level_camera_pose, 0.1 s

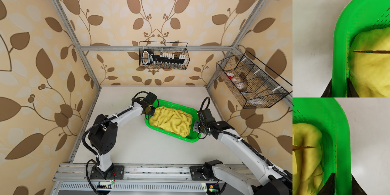R 355 687 295, 16 90 41, 93 1 -38, 22. L 20 687 424, 19 89 41, 94 -4 -35, 21. Camera 792, -1 77 63, 100 1 0
R589672324516590541593501462022 L505672356519589541594496465021

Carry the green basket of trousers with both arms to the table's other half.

R590676326517588545594500465000 L505675358517588545594500465000
